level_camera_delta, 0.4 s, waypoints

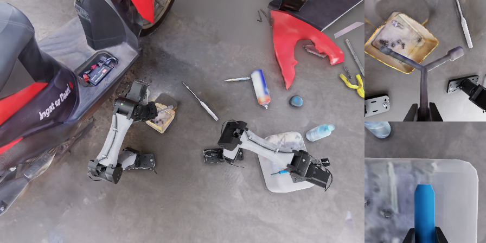R 489 1072 93, 42 90 10, 22 0 -98, 22. L -127 1065 330, 38 91 12, 91 -40 15, 14. Camera 1298, 0 96 27, 100 0 0

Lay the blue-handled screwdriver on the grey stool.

R510501491501501497478 L500500500500500500486
